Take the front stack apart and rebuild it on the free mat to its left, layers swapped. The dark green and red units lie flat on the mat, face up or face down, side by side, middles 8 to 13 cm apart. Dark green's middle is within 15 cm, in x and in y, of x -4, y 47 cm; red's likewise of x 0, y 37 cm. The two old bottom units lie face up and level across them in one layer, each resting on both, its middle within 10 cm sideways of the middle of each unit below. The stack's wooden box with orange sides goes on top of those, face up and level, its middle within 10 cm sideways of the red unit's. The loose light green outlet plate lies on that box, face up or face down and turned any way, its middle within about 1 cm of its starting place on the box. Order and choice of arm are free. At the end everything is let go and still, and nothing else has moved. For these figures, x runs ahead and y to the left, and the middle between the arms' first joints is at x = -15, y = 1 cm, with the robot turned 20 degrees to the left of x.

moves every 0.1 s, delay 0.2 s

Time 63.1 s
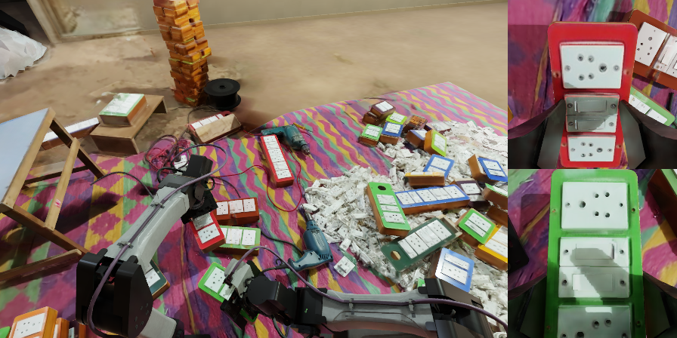C547 R481684305425550542549499587081 L451669361479585547587494549057

L462501479495493498490
L470500481496495499490
L471501481495493499490
L471503481494491499490
L467504480493489499490
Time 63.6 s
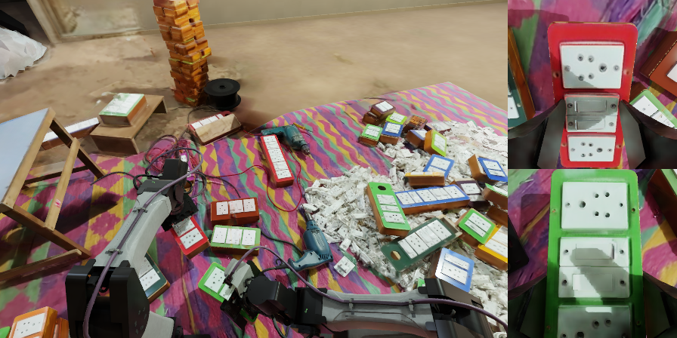C547 R481684305425550542549499587081 L436671356472587540578496562057

L469513480494492499490
L477518482495497499490
L483519486497501499490
L486511495501503499490
L489504503505504499490
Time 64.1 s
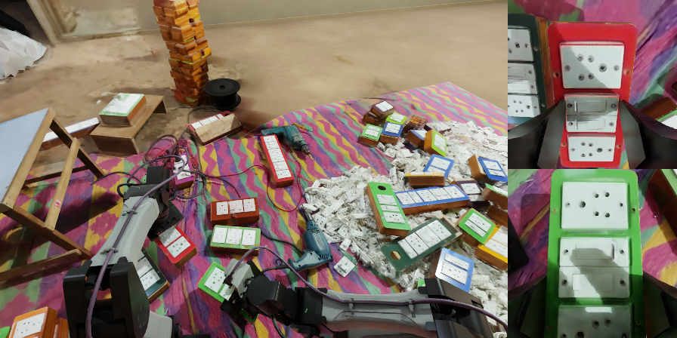C547 R481684305425550542549499587081 L423678349467590528569503573057

L493498506506504499490
L497498506505504498490
L500499506505503498490
L500501505504503498490
L500502504504502498490
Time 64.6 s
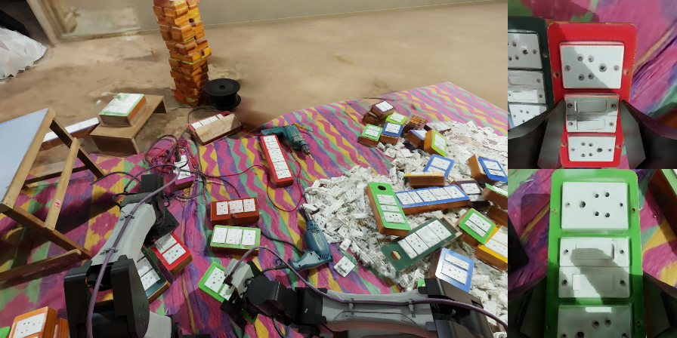C547 R481684305425550542549499587081 L420683347467590528569503572057

L500501505504502499490
L500502505504502499490
L500499505504502499490
L500497505503502499490
L500494505503502499490
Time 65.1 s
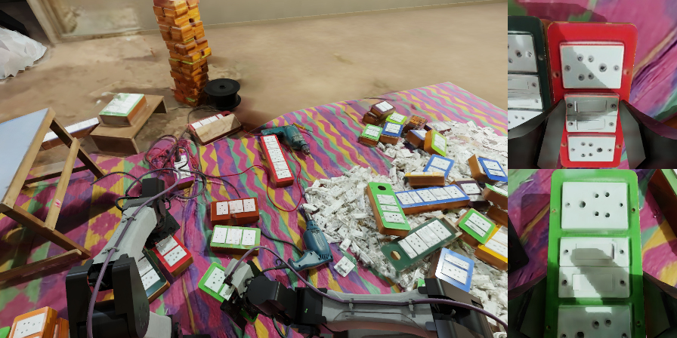C547 R481685305425550542549499587081 L420686347467590528569503572057

L500494505503502499490
L500494505503502499490
L500494504503502499490
L500494504503502499490
L500495504503502499490
L500495504503502499490
L500495503502502499490
L500494503502502499490
L500494503502502499490
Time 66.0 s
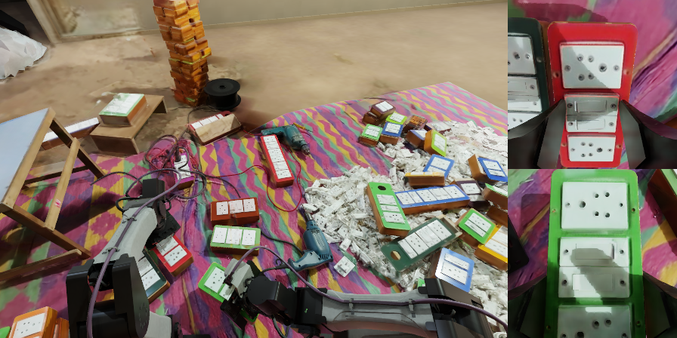C547 R481685305425550542549499587081 L420686347467590529569502572057

L500494503502502499490
L500494503502502499490
L498500507505502500490
L496506510507502502490
L496511510506502502490
L497511509505501501490
L497508509505501501490
L497508508504500501490
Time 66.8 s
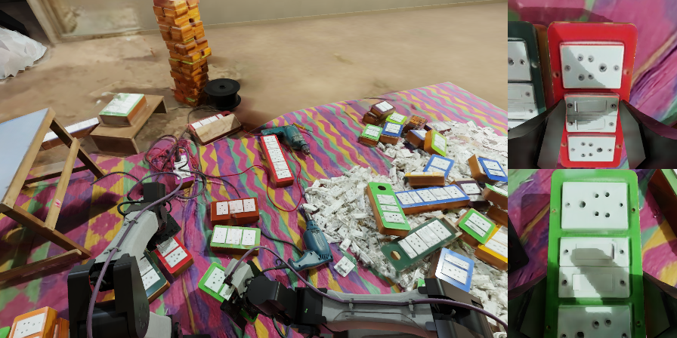C547 R481685305425550542549499587081 L420690348467589532571501571057

L498510506
L498511505
L498514505
L498516504
L498515503500500500514
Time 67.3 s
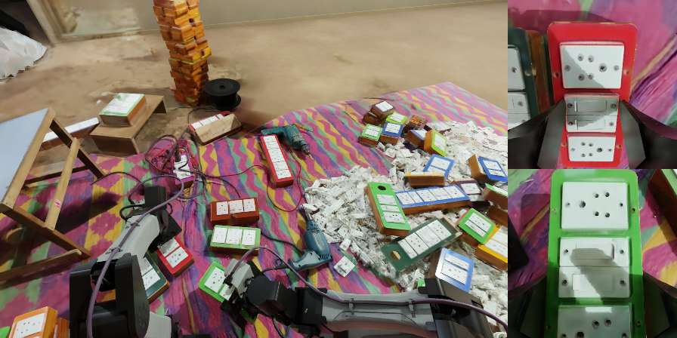C547 R481685305425550542549499587081 L419692349466588535571499571057

L498513503500500499514
L498512502499499499512
L497513499
L497513498
L497513498
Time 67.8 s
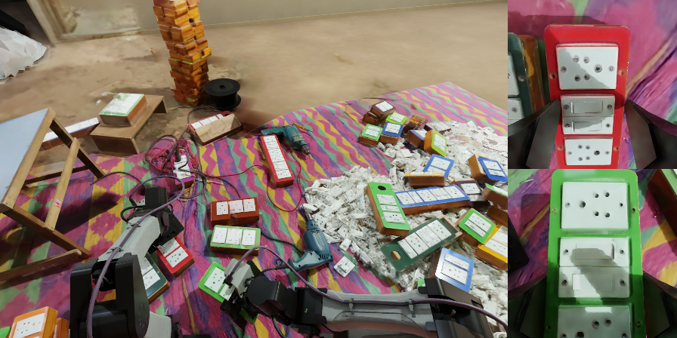C547 R481685305425550542549499587081 L420693351467587537572497570069

L497501498
L497490498
L506473499
L514457500
L520464499498506501500
L523478494497513502500
L518493488495518502500
L514499490494523503500
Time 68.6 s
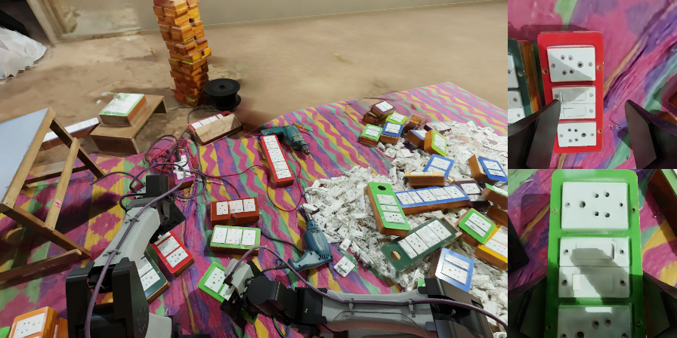C547 R481685305425550542549499587081 L423682354468585541574495567069

L515501492495527503500
L519503493496529502500
L522503496497531502500
L523501500499531501500
L524500503500532501500
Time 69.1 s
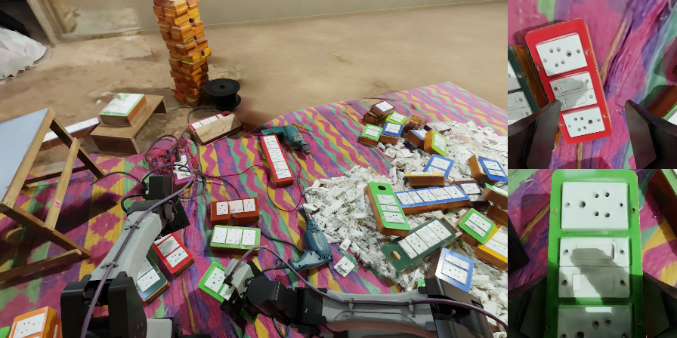C547 R481685305425550542549499587081 L428680352475585546589501546069

L525500504501532501500
L528500504501532501500
L529500504501532501500
L530500504501532501500
L529500504502532501500
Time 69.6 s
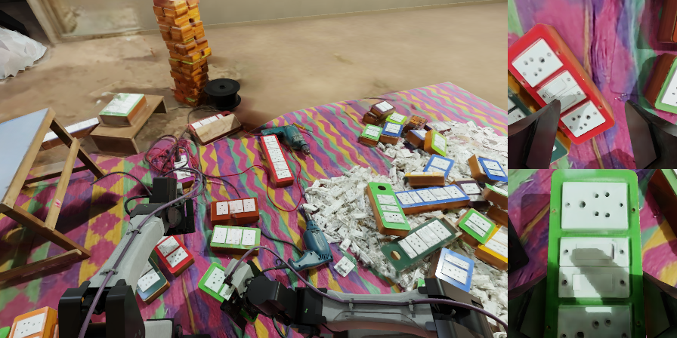C547 R481685305425550542549499587081 L434680353489585551599503516069

L530500504502531501500
L530500504502531501500
L530499503502532501500
L530499504502532500500
L530499504502532500500
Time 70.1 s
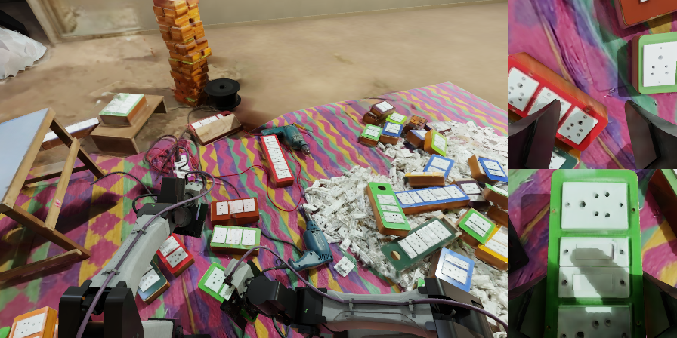C547 R481685305425550542549499587081 L444679354507585553597507477069

L531499505501532500500
L532499506501532500500
L532498506500532500500
L531497505500532500500
L531497503500532500500
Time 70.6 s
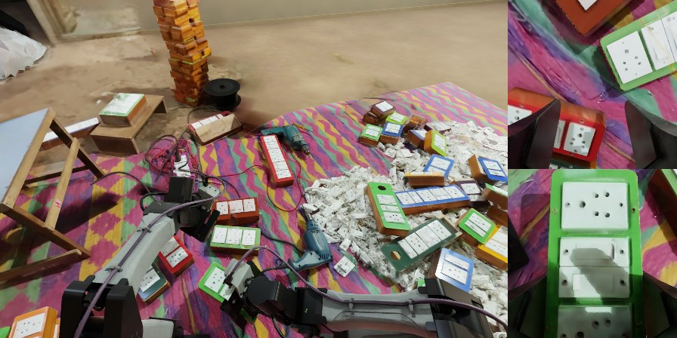C547 R481685305425550542549499587081 L453680355523584549583510445069

L530499500498532500500
L530500497497532501500
L528501496497532501500
L527501495497532500500
L524502494497532500500
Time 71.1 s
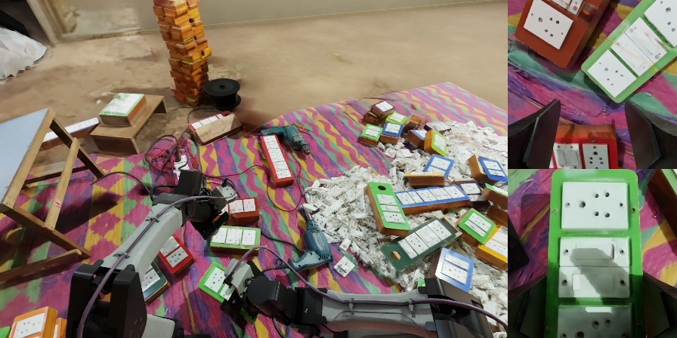C547 R481685305425550542549499587081 L462678358536584542558515420069

L524503493496532500500
L523503492496532500500
L523503491496533500500
L521504490495533500500
L520504489495533500500
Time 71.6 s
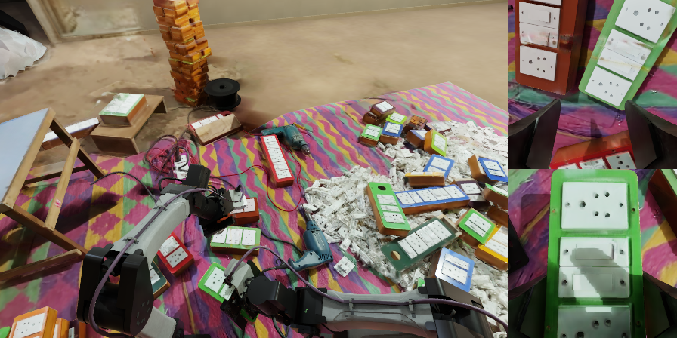C547 R481685305425550542549499587081 L468678359545585529526518405069

L525508489493526500500
L528510488491519500500
L529512487489513499500
L525511489489509499500
L517508489490505498500
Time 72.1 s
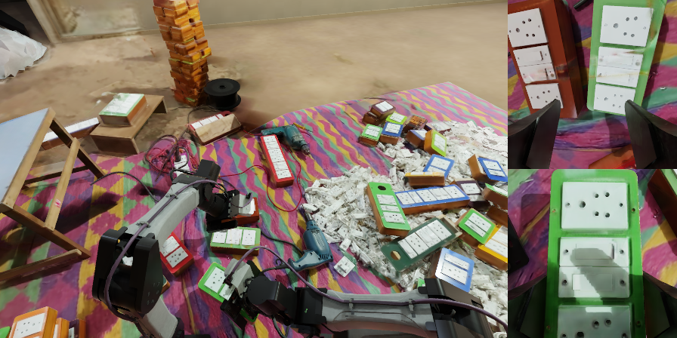C547 R481685305425550542549499587081 L475679360548586515496519402069

L512509489490503499500
L508511488490502499500
L507513489489502499500
L506514489489502499500
L506514489489501499500
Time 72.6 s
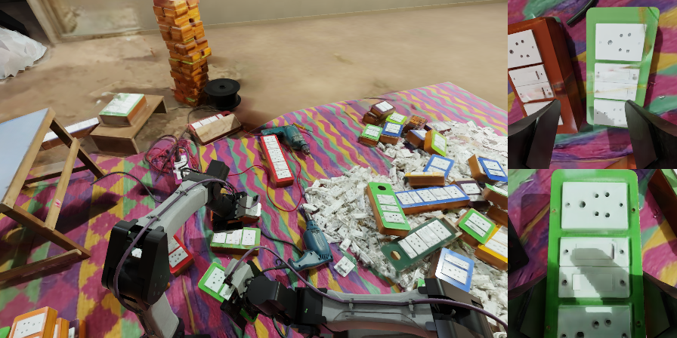C547 R481685305425550542549499587081 L479682360548587510491516402069

L506513489489501499500
L506510489490501499500
L506507489491501499500
L506505489492501498500
L507504489492502498500
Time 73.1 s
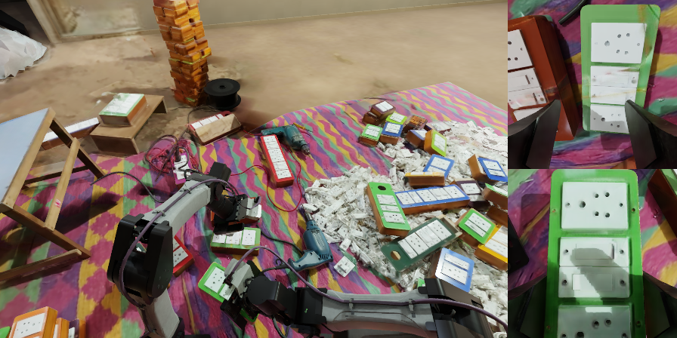C547 R481685305425550542549499587081 L479685360547588506491512401069

L506504489492502498500
L506504489492501498500
L506504489492501498500
L506504489492501498500
L506504489492501498500
L506504489492501498500
L506503490493501498500
L505502492494501499500
L503501494496501499500
L502500496
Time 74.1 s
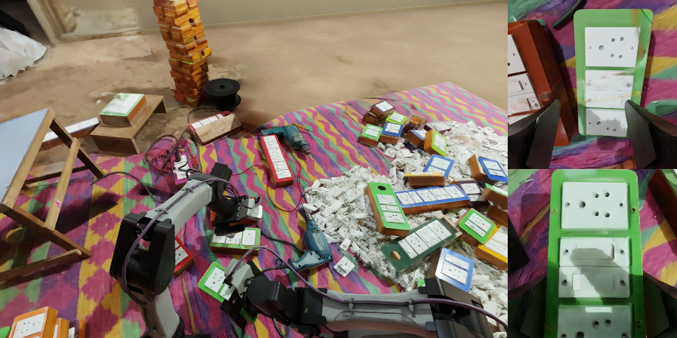C547 R481685305425550542549499587081 L480686358547588502490508401069

L501500496
L501501497
L501500498
L501500498
hold
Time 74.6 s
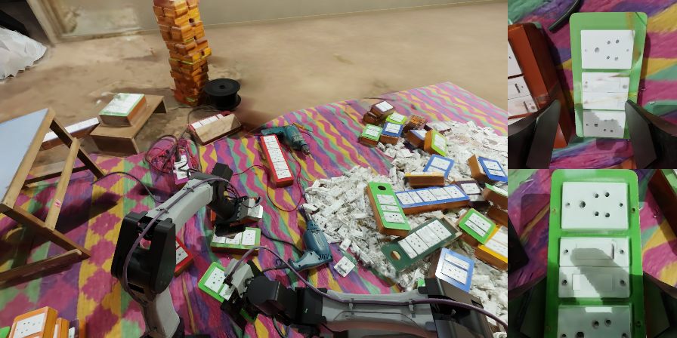C547 R481685305425550542549499587081 L481686357548588501490506401069

L500501498
L500501498
L500501498
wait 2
L501503498
L501506496498499500500
L501506496
L501506496
L500506497
L500506497
L500506497
L500506497
L500506497
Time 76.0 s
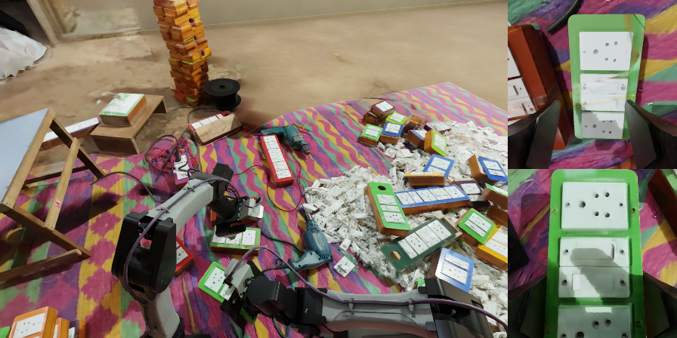C547 R481685305425550542549499587081 L481687357548588500490505401069

L500506497
L500505497
L500506497
L500505498
L500504499
L500504499
L500504499
L500504499
L500504499
L500504499
L500503499
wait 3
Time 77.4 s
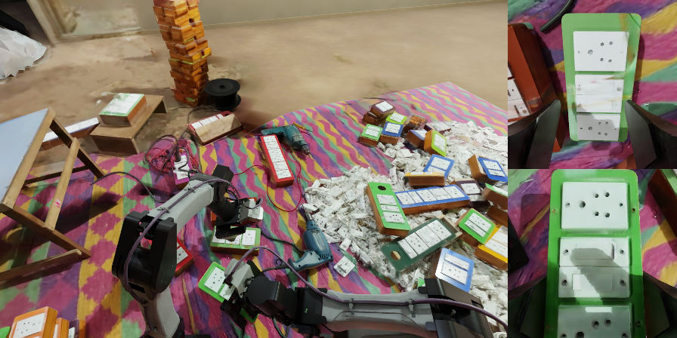C547 R481685305425550542549499587081 L481688356547588498491503400069

hold
L500506500499500501500
L500512499497500502500
L499516499495500502500
L499517498495500502500
L498513499497500502500
L498509500498500502500
L498510499497500502500
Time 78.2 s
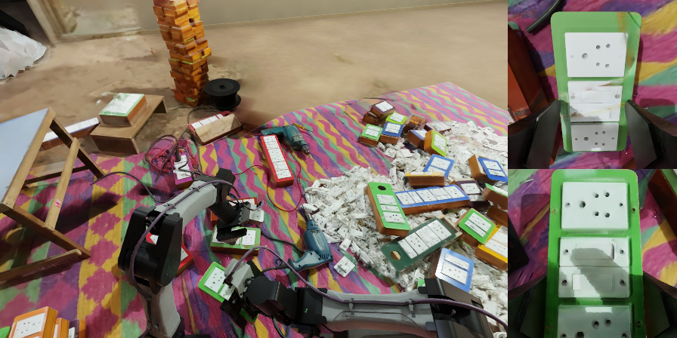C547 R481685305425550542549499587081 L481693355546589493490497400069

L498514499496500502500
L498517498495500503500
L497521497494500503500
L497519497495500503500
L497516497495500503500
L497516497495500503460
L497516497495500503460
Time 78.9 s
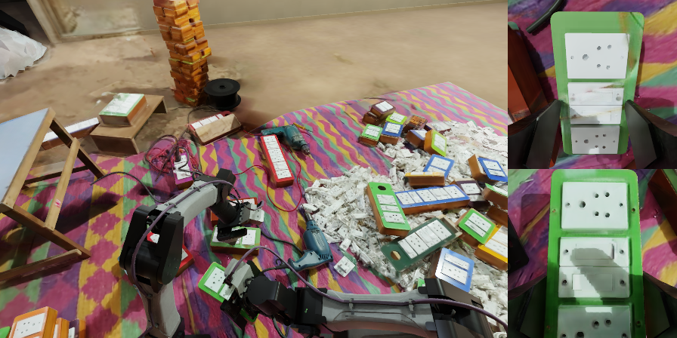C547 R481685305425550542549499587081 L481693355546589493491497400069

L496516496495500503460
L496515498496500503460
L496515498496500503460
L497505497500500502490
L498495497503500500490
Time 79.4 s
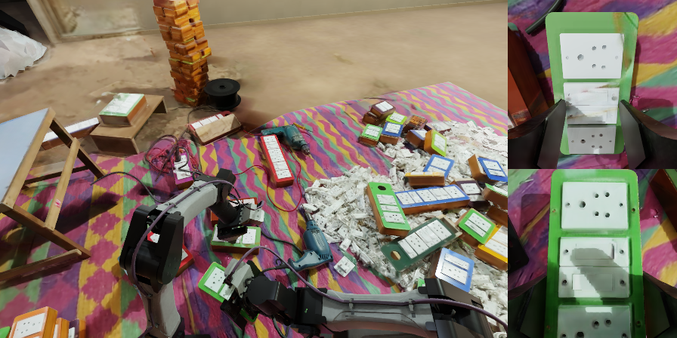C547 R481685305425550542549499587081 L481693355546588493491497400057

L499476495509500498490
L501457494516500496490
L498436490521500494490
L496420493527500491490
L482431492522495493490
L471451487513491495490
